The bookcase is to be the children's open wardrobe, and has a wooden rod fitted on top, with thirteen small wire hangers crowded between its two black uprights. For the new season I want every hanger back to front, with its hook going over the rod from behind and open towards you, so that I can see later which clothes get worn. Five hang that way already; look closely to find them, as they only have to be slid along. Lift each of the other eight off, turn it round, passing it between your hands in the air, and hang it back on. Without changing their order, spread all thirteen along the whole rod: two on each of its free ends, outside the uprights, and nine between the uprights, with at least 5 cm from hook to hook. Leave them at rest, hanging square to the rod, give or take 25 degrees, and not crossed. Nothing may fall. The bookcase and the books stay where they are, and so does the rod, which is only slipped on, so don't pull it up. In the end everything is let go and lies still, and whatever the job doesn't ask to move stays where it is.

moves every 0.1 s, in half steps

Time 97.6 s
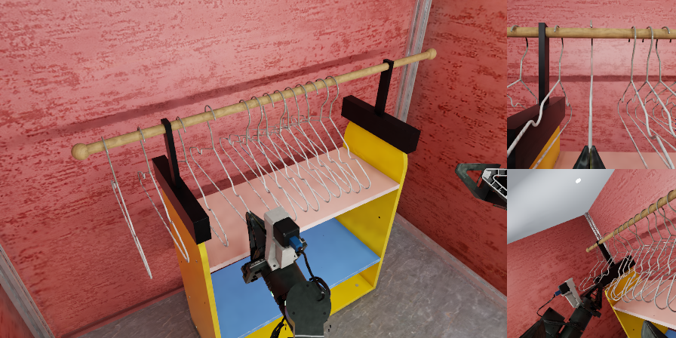C535 R585589380409463517497548588070 L493603374455459579588496548002

L499504503
L499504503
L499504503
L501504502
L501504502
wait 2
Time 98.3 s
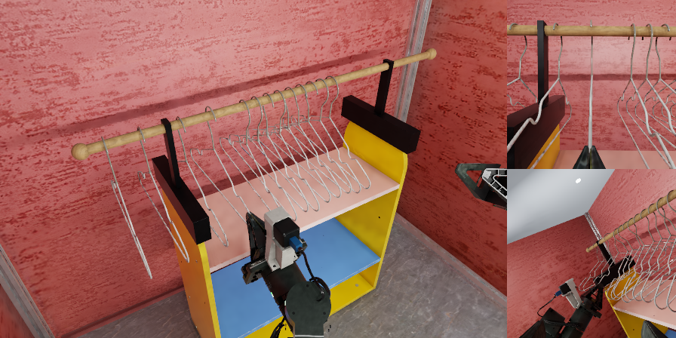C535 R585589380409463517497548588070 L493604374455459579588496548002

hold
hold
L498500501500500500529
L498498501502500499529
L500500500502500499519
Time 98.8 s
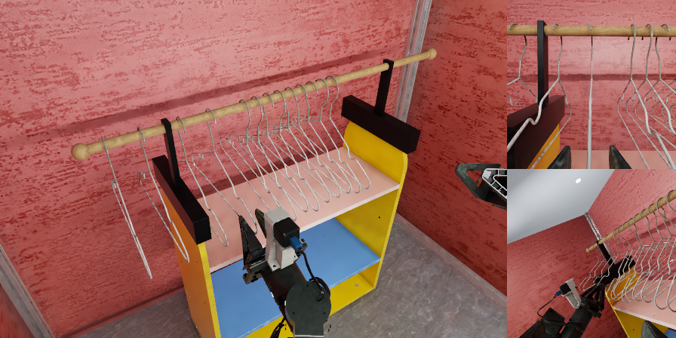C535 R585589380409463517497548588070 L493604374455459579588496548030

hold
hold
hold
R492528524512534492460 L513508468502498499500
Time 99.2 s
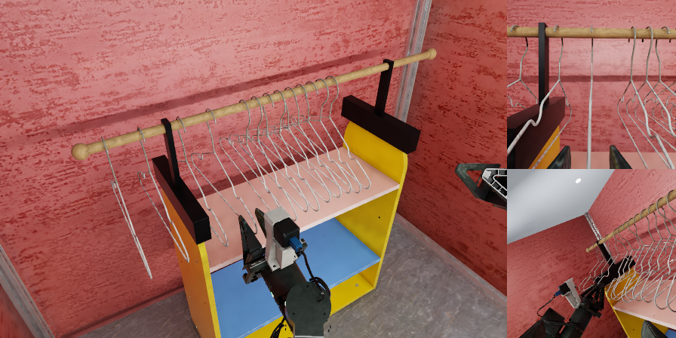C535 R584589380409463518498547588060 L493604374455459579588496548030

R481554548522568483460 L525514432503496498500
R475564561533592481471 L541514409500502496500
R477570579536608479490 L549490395503508493500
R475574594531612482495 L549468406496526483500
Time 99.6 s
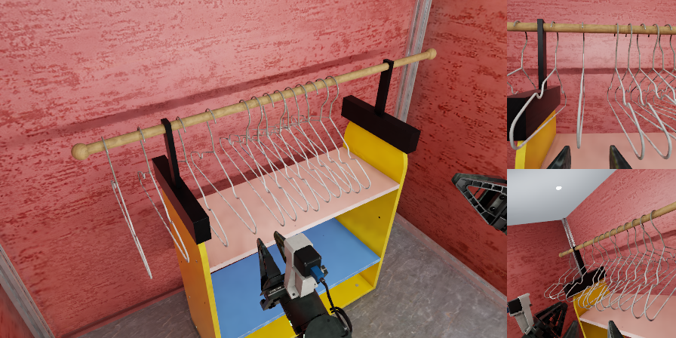C535 R579593380416462538528530591022 L502607363459460582590496543030

R476570596529612486500 L552478433483544478500
R481566586530612488500 L560484452471562469540
R489552571533612493500 L574482457463578462540
R496542557534610497500 L586472449460590457521
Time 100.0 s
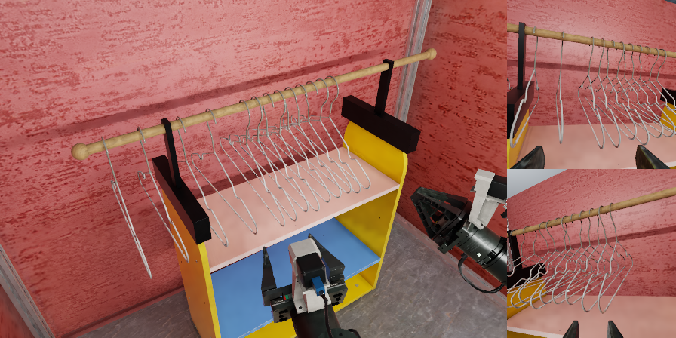C535 R568607388435462566568512573021 L510599353480471593597485516069

R507526541535606503500 L592470440458596453500
R498518534532586505500 L595466437458598453500
R486518530525564505500 L598466434459600451500
R479518526512536504500 L594454428465596456500
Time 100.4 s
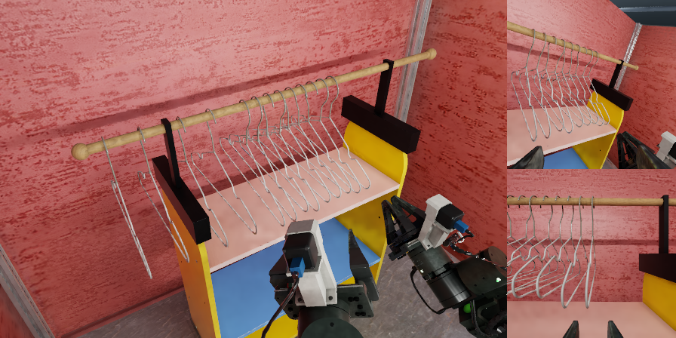C535 R559615393460455580590498544021 L520586343519481596590464475070

R471514518503514501500 L586444419471590459500
R488492508502504506500 L557450433484562472500
R500482500502500511500 L531458449494536483500
R504490500501500509500 L516480473496518491500
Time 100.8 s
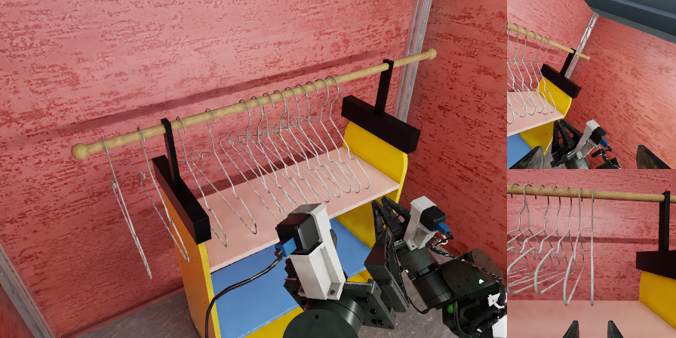C535 R557616394463455581591497540021 L527577335544482588574452453070

L504492488496508493500
L500496493495504496500
L497494492
L496492491
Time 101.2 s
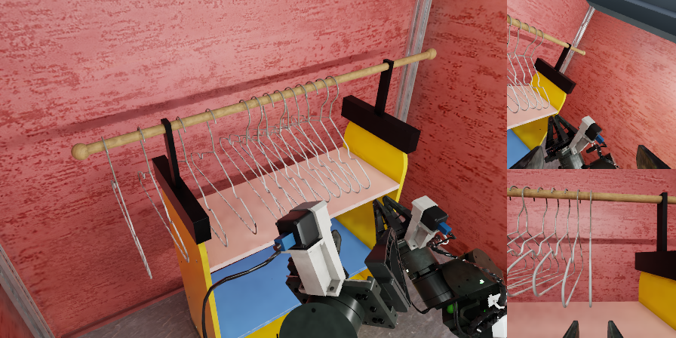C535 R557615394464454581592498540021 L528578336547484587571449452070

L495490489
L494488487
L496490491
L498494494
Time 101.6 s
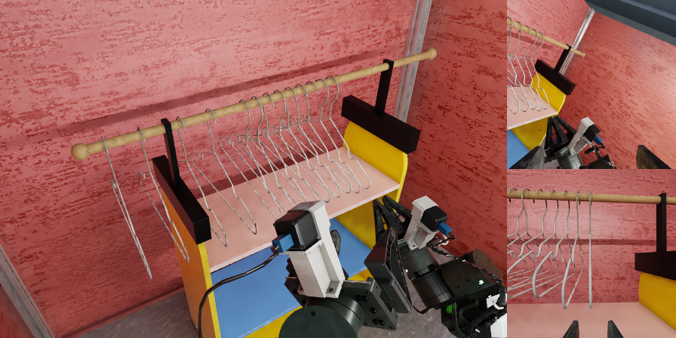C535 R557615394464454581592499540021 L528577335546483587571449452070

hold
hold
hold
hold
R491492515502500499500
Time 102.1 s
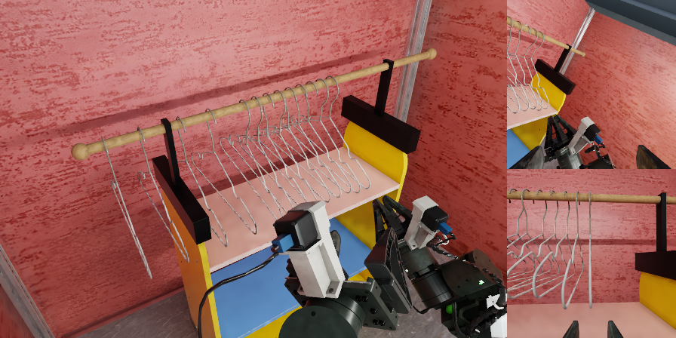C535 R557615395464454581591500541021 L528577335546483587571449452070

R483482530
R486484526
R490492518
R494502506502498492500
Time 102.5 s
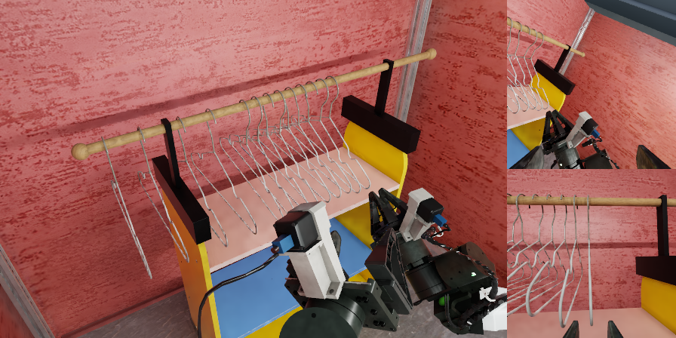C535 R555613397466453581592502540021 L528577334546483587571449452070

R493504504502498492500
R493502504503498493500
R496502505503498493500
R488498518500498493500
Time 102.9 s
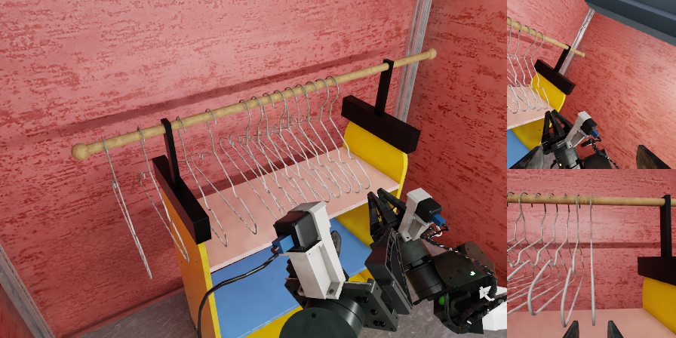C535 R555613398464453580591500541021 L528577334546483587571449452070

R479492530500498493500
R473486536
R474486538
R479490530
